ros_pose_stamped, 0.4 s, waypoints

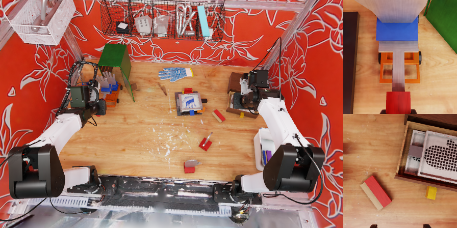R 366 -307 169, 50 0 -87, 1 -100 0, 40. L 345 327 117, 69 -1 -73, 0 -100 1, 20. Camera -118 -13 857, 50 1 -86, 6 -100 2
right_pose: {position: {x: 0.3657, y: -0.3069, z: 0.1686}, orientation: {x: 0.966, y: 0.004, z: 0.258, w: 0.001}}
right_gripper: {position: 0.0395}
left_pose: {position: {x: 0.3449, y: 0.3272, z: 0.1172}, orientation: {x: 0.929, y: 0.000, z: 0.370, w: 0.004}}
left_gripper: {position: 0.0199}

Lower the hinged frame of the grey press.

right_pose: {position: {x: 0.3656, y: -0.3070, z: 0.1683}, orientation: {x: 0.966, y: 0.004, z: 0.258, w: 0.002}}
right_gripper: {position: 0.0398}
left_pose: {position: {x: 0.3078, y: 0.3704, z: 0.1129}, orientation: {x: 0.918, y: 0.083, z: 0.387, w: -0.033}}
left_gripper: {position: 0.0000}
